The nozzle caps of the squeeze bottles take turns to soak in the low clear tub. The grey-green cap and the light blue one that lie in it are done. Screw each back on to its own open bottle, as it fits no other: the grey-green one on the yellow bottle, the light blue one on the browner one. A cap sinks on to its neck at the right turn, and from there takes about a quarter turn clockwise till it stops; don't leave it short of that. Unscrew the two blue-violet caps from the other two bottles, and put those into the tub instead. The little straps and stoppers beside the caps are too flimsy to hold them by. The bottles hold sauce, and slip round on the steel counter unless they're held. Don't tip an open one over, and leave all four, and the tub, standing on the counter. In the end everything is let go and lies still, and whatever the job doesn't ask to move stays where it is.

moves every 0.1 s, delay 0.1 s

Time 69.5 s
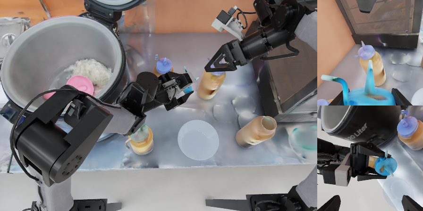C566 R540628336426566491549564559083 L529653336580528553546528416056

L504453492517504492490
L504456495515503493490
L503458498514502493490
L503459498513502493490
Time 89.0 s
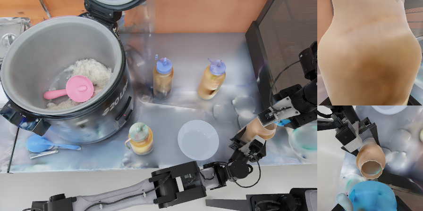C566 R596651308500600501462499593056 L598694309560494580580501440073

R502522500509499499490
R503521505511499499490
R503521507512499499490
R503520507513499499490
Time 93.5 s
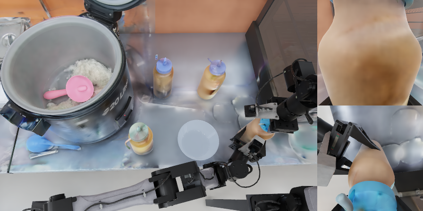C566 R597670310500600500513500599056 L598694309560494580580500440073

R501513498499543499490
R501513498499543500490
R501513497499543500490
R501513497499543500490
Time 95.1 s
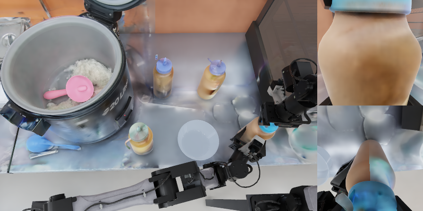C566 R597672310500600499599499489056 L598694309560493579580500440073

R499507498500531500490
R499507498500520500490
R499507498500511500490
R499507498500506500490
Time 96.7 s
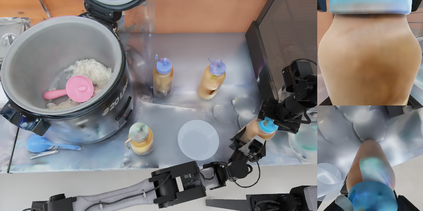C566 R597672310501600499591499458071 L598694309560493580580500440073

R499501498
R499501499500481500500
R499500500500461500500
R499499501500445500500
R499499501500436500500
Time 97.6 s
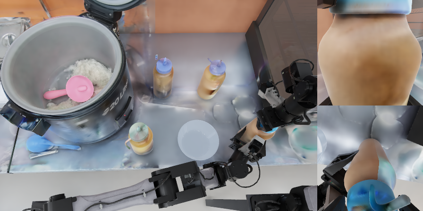C566 R597672309501600499594500535071 L598694309560493580580500440073

R499499501501447500500
R500499501501466500500
R500499501501481500500
R500498501501489500500
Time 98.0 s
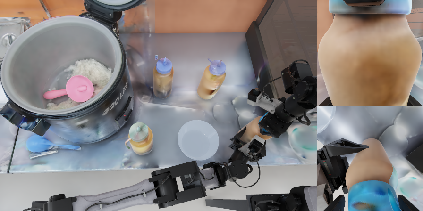C566 R597673309501600498568501574071 L598694309560493580580500440073

R500498501501493500500
R500498501501495500500
R500498501501497500500
R500498501
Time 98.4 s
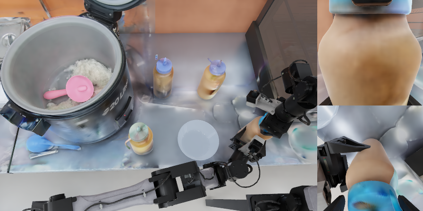C566 R597673309501600499562501578071 L598694309560493580580500440073

R500498501
R500498501
R500498501
R500498501
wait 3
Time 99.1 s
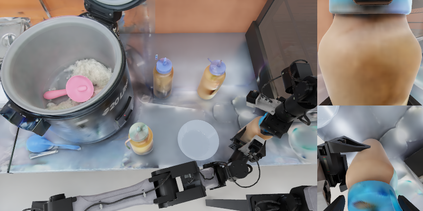C566 R597672309501600499561500579071 L598694309560493580580500440073

hold
R500500500500501500460
R500500500500501500460
R500500500500500500460
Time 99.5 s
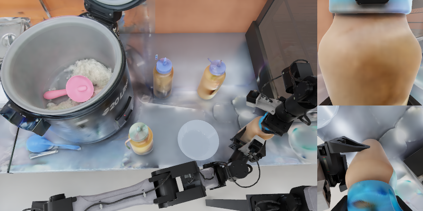C566 R597672309501600499561500579057 L598694309560493580580500440073

R500500500500500500460
R500500500500500500460
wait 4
R500503500
R500506500
R500509500
R500509499
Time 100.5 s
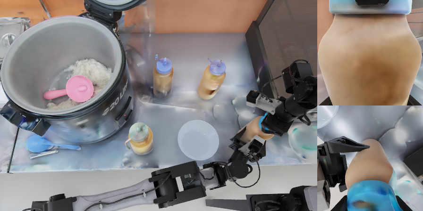C566 R597672309501600500561500579058 L598694309560493580580500440073

R500508498499504500490
R500508498499508500490
R500508498499518500490
R500508498499527500490
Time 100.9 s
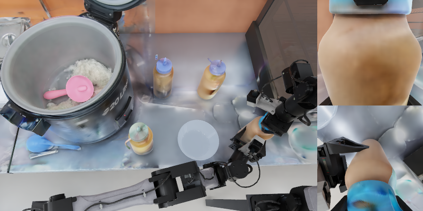C566 R598672309501600500564499577058 L598694309560494580580500440073

R500508498499533500490
R500508498499536500490
R500508498499537500490
R500508498499538500490
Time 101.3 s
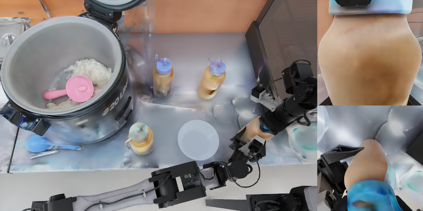C566 R597672309501600500583499556058 L598694309560494580580500440073

R500508498499540500490
R500508499498541501490
R500508499499542501490
R500508499499543501490
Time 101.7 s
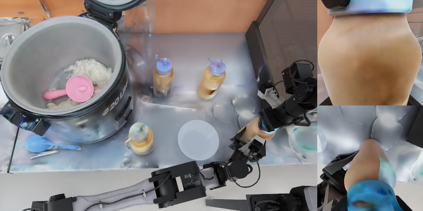C566 R598672309501600500596499528058 L598694309561494579579500439073

R500500500500500500490
R500500500500500500490 L495501503500496501490
L494501503500495501490
L494501503500495502490
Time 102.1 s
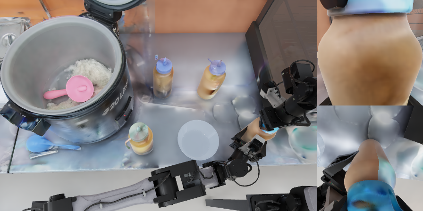C566 R598672309503600500597497523058 L599694308563493577577499436073

L495501503500496502490
R500501501500500500519 L495501503500496502490
R500501501500501500519 L495501503500496501490
R500501501500501500517 L496501503500497501490
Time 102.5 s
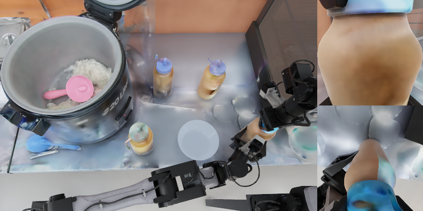C566 R598672309502600500597498523066 L598694309561493579579499438073

hold
hold
L502501499
R500490500 L502501498500502500520
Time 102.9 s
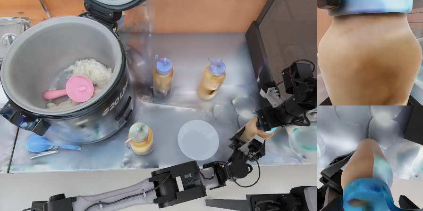C566 R598672309502600501597498522075 L597694309559494580581500441073

R500479500 L503501498500502500520
R492468505501500500500 L502501498500502500517
R484458511 L503497498
R480459511501499499500 L503496498
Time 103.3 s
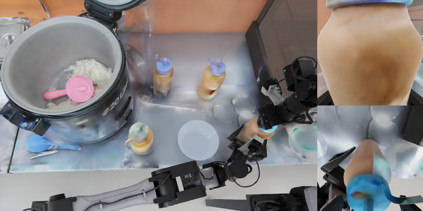C566 R597668311502600502597497522075 L597695309559495581581501441091

R474470512500500498500 L500492495500503499500
R471481511500502498500 L497488492500505499500
R468488516500503497500 L495481491500505498500
R477495513499504497500 L501467493501505493500
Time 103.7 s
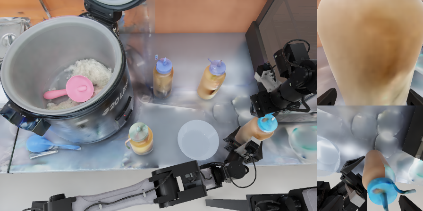C566 R587658318502600509597496524075 L594700308560501580580506440091

R478498515500505496500 L502457493501505491500
R476497516501506496500 L500455491501506490500
R469494522504505496500 L497454489500507490500
R475495519503505496500 L501456490501506489500
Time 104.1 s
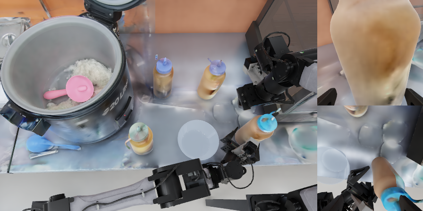C566 R577657324503599511597494522075 L590698306563505578577509437092

R476496519504506496500 L499455487500507488500
R474496522505507496500 L497455484499508489500
R468496525507507497500 L493454480499510490500
R474497521506506497500 L499454482499509488500
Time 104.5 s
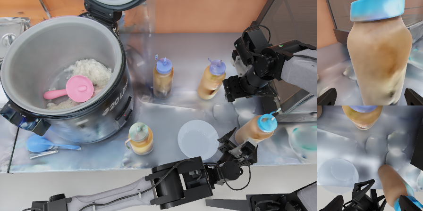C566 R567656330505599516598492518075 L586693304565507575575510434092

R474497520507507498500 L493456489498503487500
R471497522508507498500 L483462496498497487500
R463496525509507498500 L473467501497493488500
R469497522508506498500 L478469503497492488500
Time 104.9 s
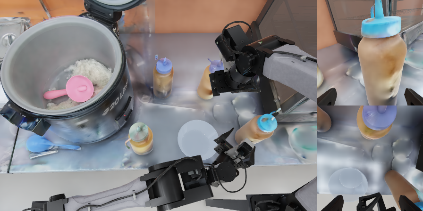C566 R557655334507597522599490513075 L581687301567508574573509433092

R469498522509506499500 L477471510498488488500
R469498522510507499500 L476473516498485488500
R462498525511507500500 L471477521498483489500
R468498522510506500500 L476479519498485489500
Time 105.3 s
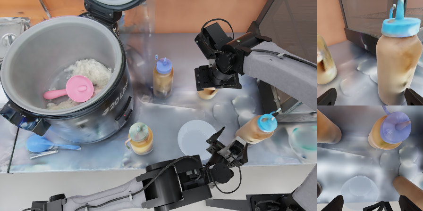C566 R546654339507596528599490508075 L573686303560510580579507440092

R468498522511507501500 L476480522498484490500
R467498523512508501500 L474482527499482490500
R459498525514508501500 L470484531498480492500
R466499521512506501500 L474487526499483493500
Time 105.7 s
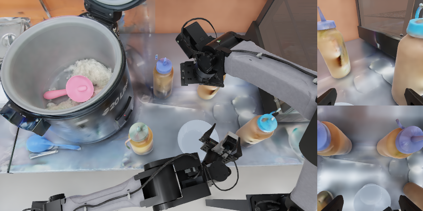C566 R535654343507593536600492502075 L566685308549510587587506451092

R466500520512507501500 L473489527498483494500
R465499521512508502500 L473491529498482494500
R459499523514508503500 L470492532498480495500
R459501518513506502500 L466493536499478495500
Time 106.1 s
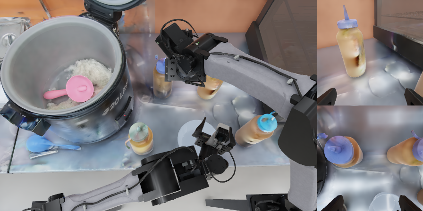C566 R523654347506589544600495497075 L558685315535510593593504465092

R463502515512505502500 L465492537499476495500
R471501515511505502500 L470491534500478495500
R480502513509504501500 L470492532500479495500
R486503512507503500500 L468494531501479495500
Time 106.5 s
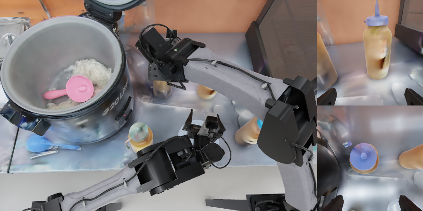C566 R512654349505586551600498494075 L547686326515511598599505484092

R489503510506502499500 L467496530501479496500
R491503509505502499500 L465496531501478496500
R493502508504501499500 L462499530501478497500
R494502508504501499500 L462501527501479498500
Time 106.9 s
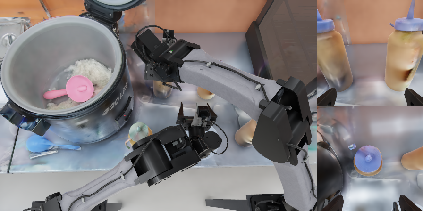C566 R510655350505585553600499492075 L538685335497510599600504503092

R495502508504501499500 L461502526501479499500
R496503507503501499500 L463503524501481499500
R496503507503501499500 L467504521501483499500
R496503506503501499500 L472505516501485500500
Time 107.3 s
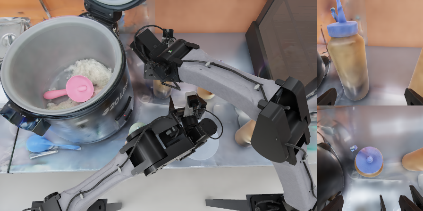C566 R510655351505584554600499492075 L527684343479510597598503521092

R497502504 L477506512501488500500
R498499502 L481507509501489500500
R499498501 L482509507501490500500
R500498501 L483509507501491500500
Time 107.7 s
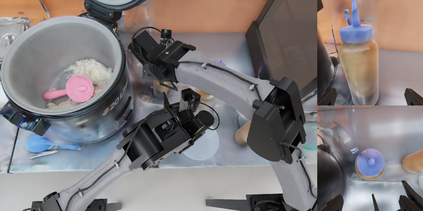C566 R509656352506583556600498491075 L521683347470509595595503530092

L484511506500492500500
L484513505500493501500
L486513504500494501500
L487512504500494501500
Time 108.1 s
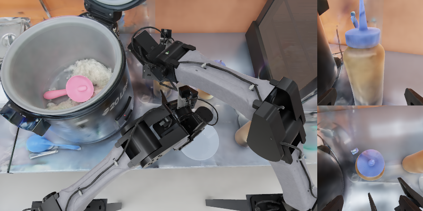C566 R509656352506583556600498491075 L519683349466508594594502534092

L488512505500493501500
L489513503500494501500
L490514502499495501500
L490517499499496502500
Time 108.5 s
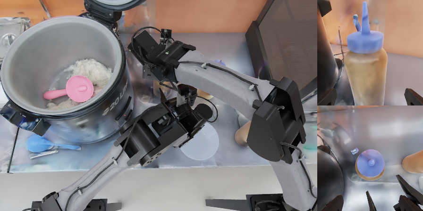C566 R509656352506583556600498491075 L518682351463507593593501537092

L491516499499496502500
L491516499499496502500
L491515499499496502500
L492514499499497501500
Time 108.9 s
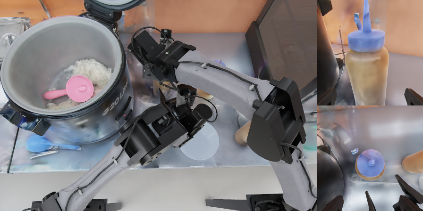C566 R509656352506583556600498491075 L517683351462508592593502538092

L495508499
L498502500
hold
hold
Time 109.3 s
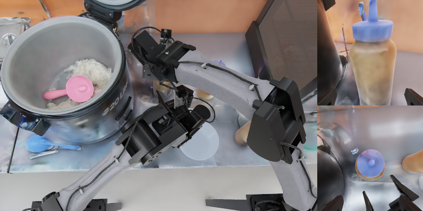C566 R509656352506583556600498491075 L515686351460508591592503540092

hold
hold
R500505506500500500506 L500502506501500500500
R501511513501500501506 L498504511
R501518519 L496506514502499500500
